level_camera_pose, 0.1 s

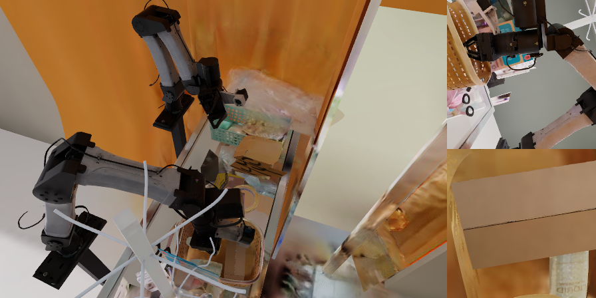R -21 748 288, 18 97 -14, -23 -9 -97, 32. L -34 617 639, -2 -5 -100, -32 -95 5, 60. Camera 820, 0 77 64, 100 0 0
R495687322518597486477491403032 L492654410498495400468405505060

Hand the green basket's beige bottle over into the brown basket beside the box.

R497691321522597486477491403020 L490654411497495400482402506059
